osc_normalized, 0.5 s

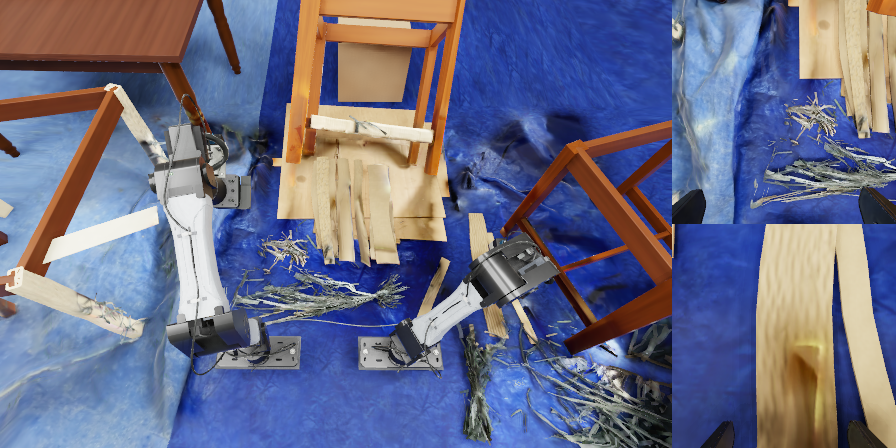R 240 -469 33, 52 1 -86, -1 -100 -2, 69. L 276 228 398, 47 1 -88, 1 -100 0, 92. Camera -180 -21 1079, 49 1 -87, 1 -100 0

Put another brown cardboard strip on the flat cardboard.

[0.003, -0.010, -0.109, -0.004, -0.001, -0.001, -0.50, 0.000, 0.000, 0.000, 0.000, 0.000, 0.000, -1.00]
